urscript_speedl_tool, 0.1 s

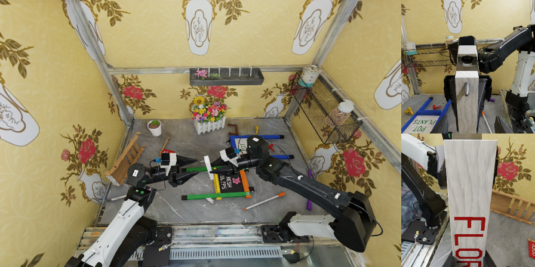R 37 581 317, -98 15 -15, -16 -9 98, 25. L -31 531 298, 98 -16 13, 15 9 -98, 46. Camera 889, -1 76 65, 100 1 0

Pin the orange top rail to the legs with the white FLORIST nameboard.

speedl(in_tool([0.177, 0.074, -0.070, -0.57, 0.14, -0.21]), a=5) # right
rq_move(255) # right
speedl(in_tool([0.102, 0.003, -0.024, 0.00, 0.05, 0.11]), a=5) # left
rq_move(130) # left
